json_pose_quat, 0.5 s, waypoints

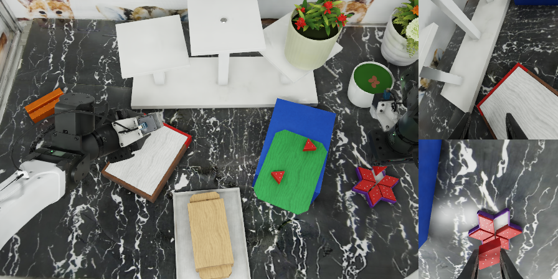R 309 -343 87, 0 1 -100, 11 -99 -1, 25. L 372 163 109, 61 -52 -59, -79 -34 -51, 39. Camera -17 6 836, 44 1 -90, 2 -100 -1
{"right": {"position": [0.309, -0.343, 0.087], "rotation": [0.007, -0.998, -0.057, -0.001], "gripper": 0.025}, "left": {"position": [0.372, 0.163, 0.109], "rotation": [0.006, 0.684, -0.573, 0.451], "gripper": 0.039}}

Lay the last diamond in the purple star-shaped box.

{"right": {"position": [0.312, -0.360, 0.059], "rotation": [-0.002, -0.995, -0.098, -0.014], "gripper": 0.018}, "left": {"position": [0.372, 0.163, 0.108], "rotation": [0.004, 0.684, -0.574, 0.450], "gripper": 0.040}}
